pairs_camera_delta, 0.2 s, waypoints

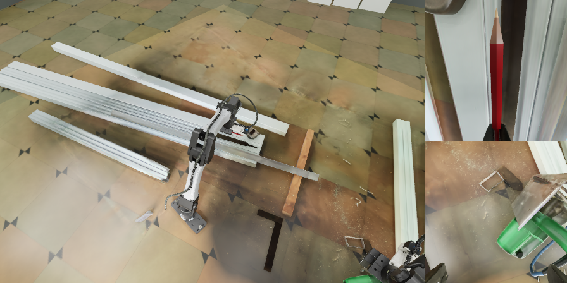R 531 400 698, 34 27 90, 70 56 -43, 92. L 87 -61 1245, 7 35 93, -36 88 -31, 6. Camera 1095, 0 -59 -81

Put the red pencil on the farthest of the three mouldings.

R: position x=+0 y=+0 z=+0 rotation rx=-0.1 ry=+0.1 rz=+0.0 grip=+1 | L: position x=-2 y=-21 z=+44 rotation rx=+0.2 ry=+1.1 rz=-0.5 grip=-6
